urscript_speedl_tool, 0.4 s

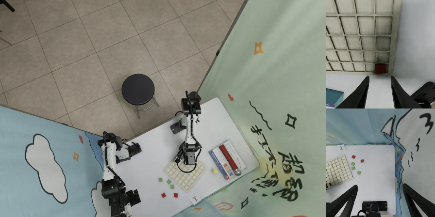R -171 1050 -250, 22 87 -45, -89 -1 -45, 94. L 159 1323 37, -1 100 -5, -75 3 66, 46. Camera 1358, 0 97 25, 100 0 0

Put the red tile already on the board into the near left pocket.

speedl(in_tool([0.000, 0.000, 0.000, 0.00, 0.00, 0.00]), a=5) # right
rq_move(0) # right
speedl(in_tool([-0.001, -0.001, 0.000, 0.00, -0.01, 0.01]), a=5) # left
rq_move(130) # left
